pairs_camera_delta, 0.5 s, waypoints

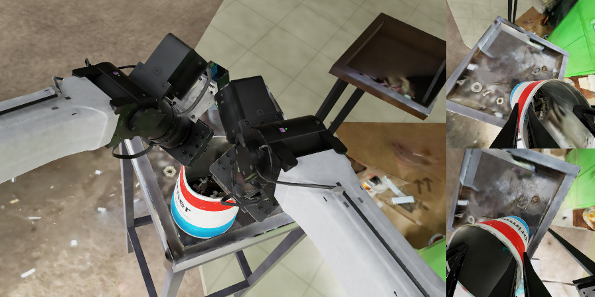R 31 65 623, -8 25 97, 68 72 -13, 11. L -39 -7 656, 36 22 90, 73 54 -42, 13. Camera 694, 18 -53 -83

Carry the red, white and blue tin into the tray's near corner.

R: position x=-1 y=+3 z=+5 rotation rx=-0.9 ry=+0.0 rz=-2.0 grip=-11 | L: position x=-2 y=+3 z=+9 rotation rx=-0.6 ry=-0.5 rz=+0.9 grip=-13
